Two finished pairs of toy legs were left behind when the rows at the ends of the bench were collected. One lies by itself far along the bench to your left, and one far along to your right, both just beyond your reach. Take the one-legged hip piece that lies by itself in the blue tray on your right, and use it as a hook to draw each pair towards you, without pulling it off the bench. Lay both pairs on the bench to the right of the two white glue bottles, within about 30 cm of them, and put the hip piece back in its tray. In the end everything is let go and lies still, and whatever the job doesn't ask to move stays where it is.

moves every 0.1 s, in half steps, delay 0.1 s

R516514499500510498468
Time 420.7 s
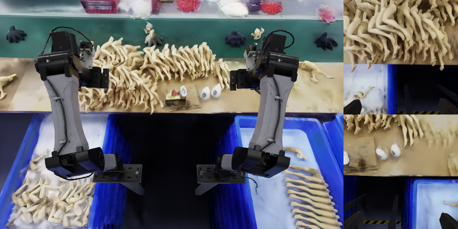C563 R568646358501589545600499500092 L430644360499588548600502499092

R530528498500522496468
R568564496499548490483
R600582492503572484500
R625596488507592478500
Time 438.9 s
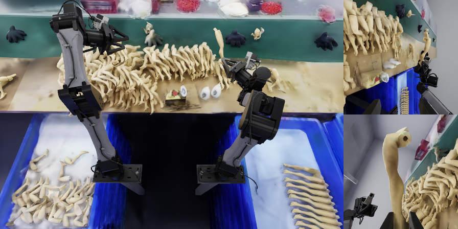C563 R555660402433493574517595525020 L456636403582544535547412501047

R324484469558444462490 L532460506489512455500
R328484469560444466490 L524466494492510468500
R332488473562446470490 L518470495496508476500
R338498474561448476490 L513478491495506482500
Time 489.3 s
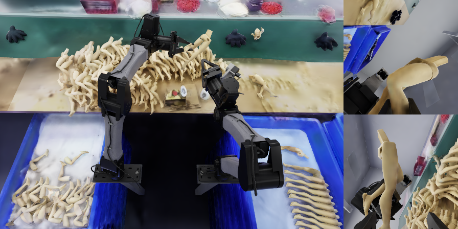C563 R534651387465495593514598510062 L524644405599514496514422562020

R490440495520492501500 L495488492506506496490
R492454495516494501500 L494492496504504496490
R496472496510496499500 L494496498
R498490496 L496498500
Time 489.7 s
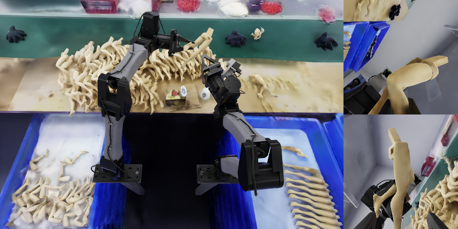C563 R533644387462487592513597519062 L524641404599511492514420559020

R500496498 L498504500
L500506500
L500506500
L500506500
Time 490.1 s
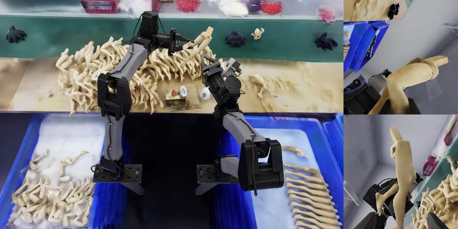C563 R532643387461486591512597521062 L523641404599511492513420558020

L500504500
hold
hold
hold
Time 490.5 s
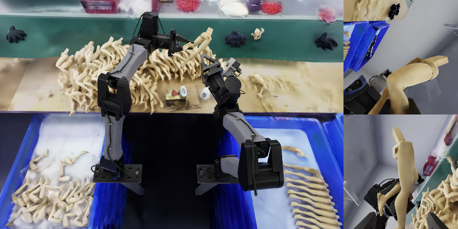C563 R532643387461486591512597521062 L523641404599511492513420559020

hold
R500500506
R499500514
R492500535496500498500
R488508555492500497500
R482520569490500497500
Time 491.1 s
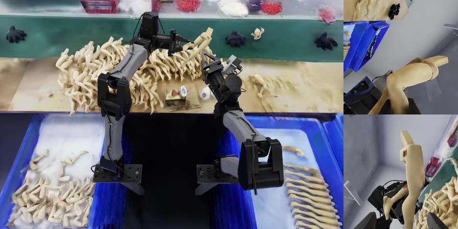C563 R532639389461483591512596523062 L523641404599511492513420559020

R479532572486500495500
R480536557486500495500
R485532545488502495500
R492534529490502497500
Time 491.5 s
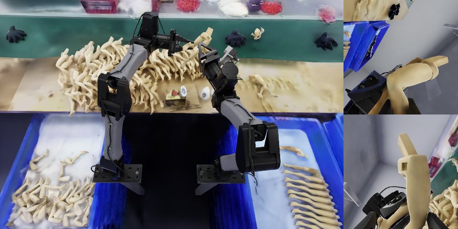C563 R529638398459485590512597522062 L523641404599511492513420559020

R495536520490504497500
R497536514492504497500
R499534512492504497500
R499534514492504497500
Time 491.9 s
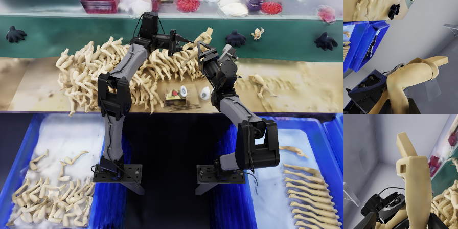C563 R529639399459485590513597521062 L523641404599511492513420559020

R499532514492504497500
R501530512492504499500
R500520506494502498500
R502510502
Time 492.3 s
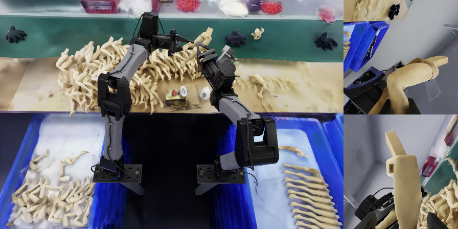C563 R529642401460488591514597519062 L523642404599511493513420559020

R500508500
R500506500
hold
hold
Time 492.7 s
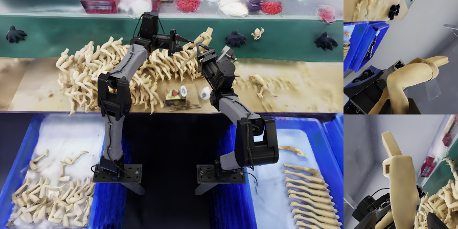C563 R529642401460489591514597518062 L523642404599511493513420559020

hold
hold
hold
R500500500500500500460
R500500500500500500460
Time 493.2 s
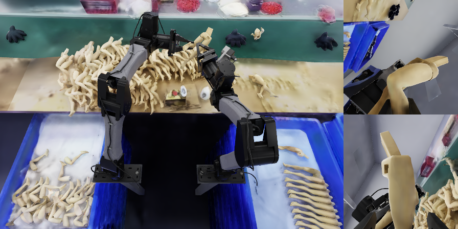C563 R529643401460490591514597517052 L523642404599511493513420559020

R500500500500500500460
R500500500502500500475
R500500500502500500478
R500498500502500500478
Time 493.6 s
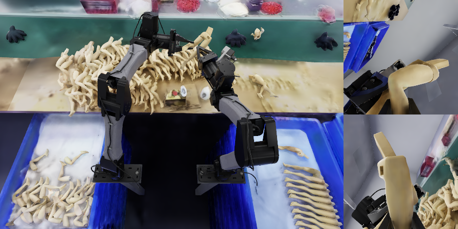C563 R529643401460490591514598517022 L523642404599511493513420558019

R500498500502500500478
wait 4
L500500498500500500537
L500500498500500500537
L500500498500500500528
R500494496
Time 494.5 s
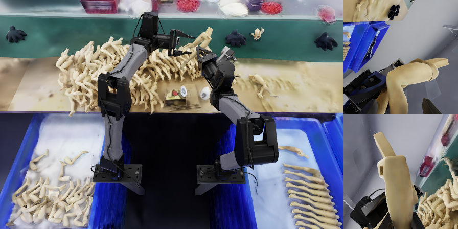C563 R529644401460490591515598517022 L523642404599511493513420559055

R500492496
R500494496
R500494496 L490500501
R500496496 L478498501
R500498496 L450496503500498498500
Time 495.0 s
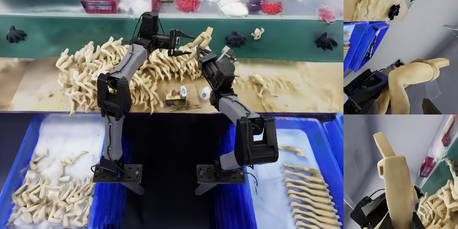C563 R529643401460490591515597517022 L523641404599511493513421559055

L424492507502498496500
R512502499497502490490 L406488506504498494500
R526506502495504480490 L404486504505500492500
R558516504485508457490 L428490497505504492500
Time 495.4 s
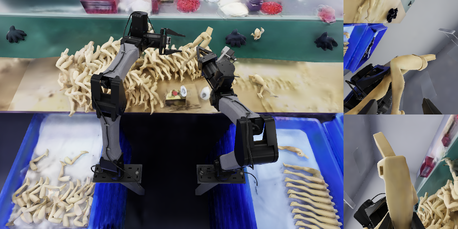C563 R529644401460490591516597517022 L512640406599510498510422562055

R584520505478510439490 L451492491506506494500
R604518499473508424490 L477496489506508496500
R604520491468502414490 L491498489506508496500
R605540481458496409490 L495498492506508498500
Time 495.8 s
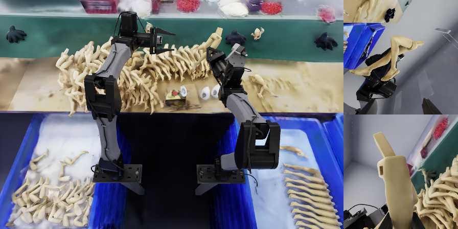C563 R543646403469508595543590506022 L504639406600508498508422562055

R607556475450492407490 L496496494506506498500
R612568465444488407490 L496494496508504497500
R616578462438486410490 L496492498508504497500
R622598460430482414490 L496492500508504497500
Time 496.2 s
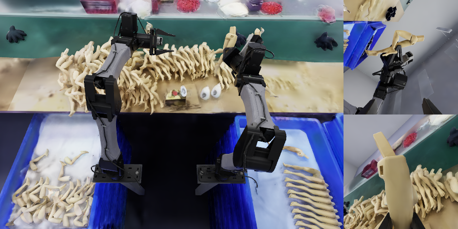C563 R562647402483534592579561492022 L504640405600508497508422562055

R625608456424482417490 L496492502508502497500
R631610453423478419490 L498496502
R631604451421476421490 L498502504
R628606458419472425490 L500502504
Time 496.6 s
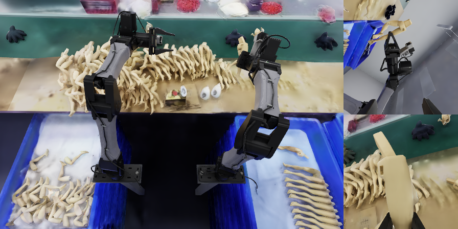C563 R582659401499564577597520485022 L503639405600507496508420560055

R624610462417470427490 L500504504
R611620475415468431490 L500504504
R601628485416468435490 L500504504
R576632493426474447490 L500506502
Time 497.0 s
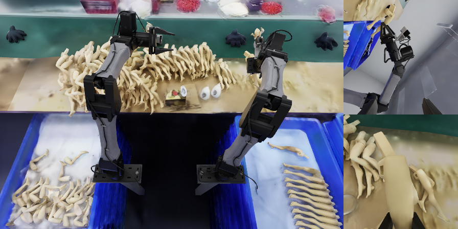C563 R600674402518583553598480498022 L503638405600507496508419558055

R556634494439478458490 L500508502
R527626490458486473490 L500508502
R512614495475492484490 L500508502
R505598492485496491490 L500508502
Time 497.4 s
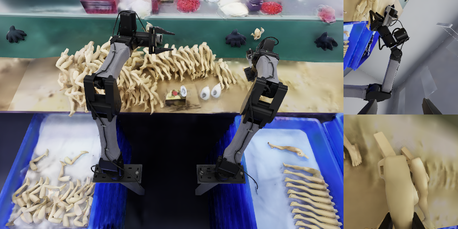C563 R608694403531589533592463515022 L503638405600507496508419558055

R505590492490500497490 L500508502
R507570492492502499490 L500508502
R505554492492502499490 L500508502
R503538490492502501490 L500506502
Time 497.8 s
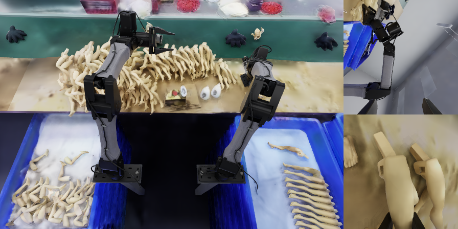C563 R608704403533589533590460517022 L503638405600507496508419559055

R503532486490502501490 L500504502
R501532484488502503490 L500504502
R499534480486502503490 L500504502
R499536478486502503490 L500504502
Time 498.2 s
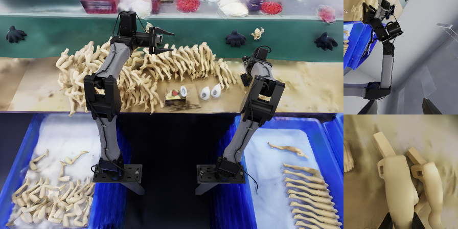C563 R608704405534587535590459516022 L503638405600507496508419559055

R499536478486502503490 L500504502
R499532478486502503490 L500504502
R499522482488502503490
R497512484492500503490 L500504502
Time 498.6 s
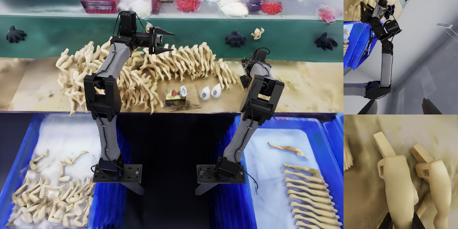C563 R608708404534589532590460517022 L503638405600507496508419559055

R497504488494500502490
R499500492
R500500494
R500498496
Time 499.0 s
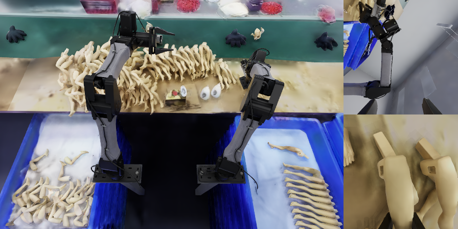C563 R608709403533590530590461518022 L503638405600507496508419559055

R500498496
R500498496
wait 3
R500498500500500500535
R500498500500500500535
R500496500500500500527
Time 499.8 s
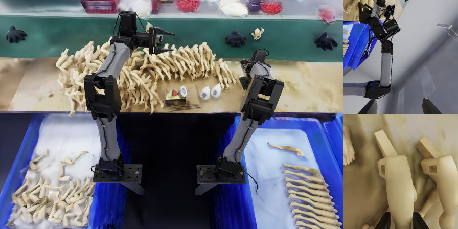C563 R608709402533590528590462519042 L503639405600507496508420559055

R503494508
R505492510
R505492512506500498500
R505492510506500498500
R503492510
R501480508
R496470504
R490440495
R481408487
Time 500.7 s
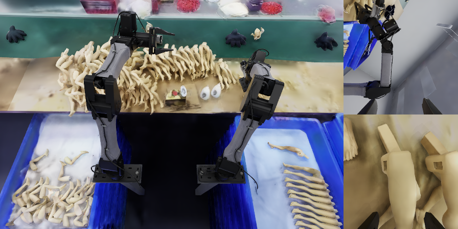C563 R607710401532591527591462520056 L503639405600507496508420559055

R472374474
R466348468506502498500
R463348454
R464360440
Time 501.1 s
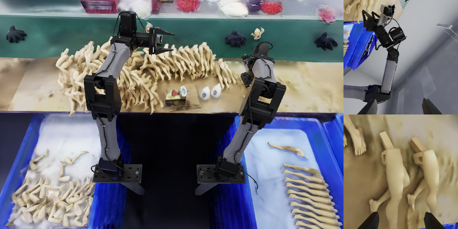C563 R605694399533590530590460520056 L503639406600507496508420559055

R470398438496504502500
R474424444494504504500
R479456459494504504500
R484476471496504502500
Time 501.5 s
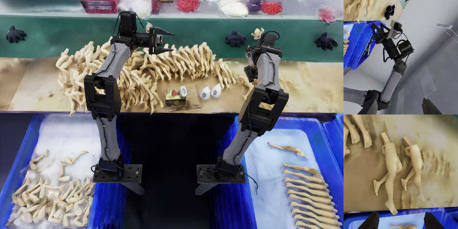C563 R602679394533589530589460520056 L503639406600507496508420559055

R487482479
R489480485
R489480485
R489478485
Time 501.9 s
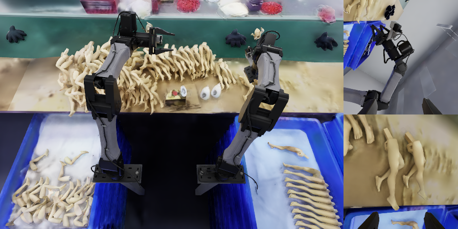C563 R602679392533590529590461520056 L503639406600507496508420559055

R491480489
R493490492
R498500494
R498508498
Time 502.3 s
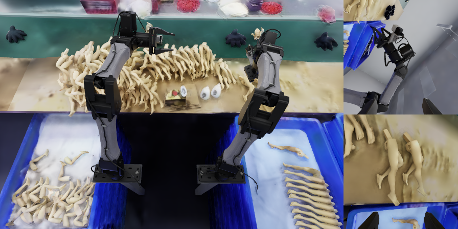C563 R601675391533589530590460518056 L503639406600507496508420559055

R500508498
R500506500
R500506500
R500506500
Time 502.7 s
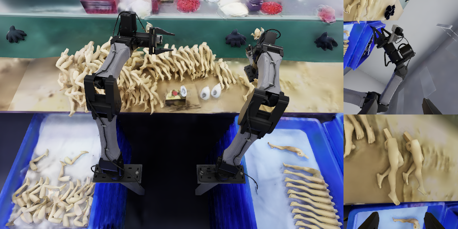C563 R601675390533590530590460518056 L503639406600507496508420559055

R500506500
R500506500
R500506500
R500506500
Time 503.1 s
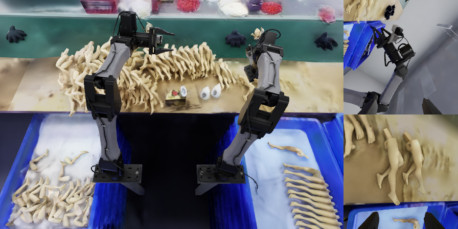C563 R601675390533590529590460518056 L503639406600507496508420559055

R500506500
R500504500
R500504500
hold
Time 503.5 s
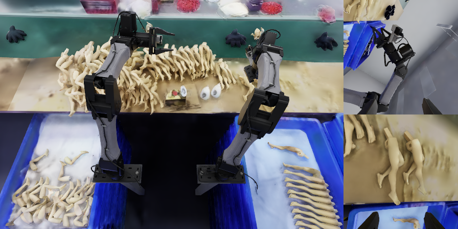C563 R601676390533590529590461518056 L503639406600507496508420559055

hold
hold
hold
